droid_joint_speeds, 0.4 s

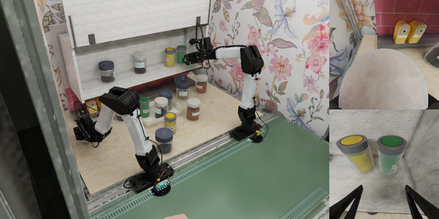R joints 2 95 77 -8 1 0, 513 -291 260, 90 2 -43, 2 -100 0, 85. L joints 30 109 41 39 34 15, 428 445 68, 91 -12 -39, -12 -99 4, 80. Camera -668 694 866, 69 -47 -54, -56 -83 0

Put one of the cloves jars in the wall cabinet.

[-0.11, -0.57, -0.57, 0.11, -0.14, -0.07, 0.08, -0.12, -0.28, -0.17, -0.12, 0.05, 0.02, 0.35]
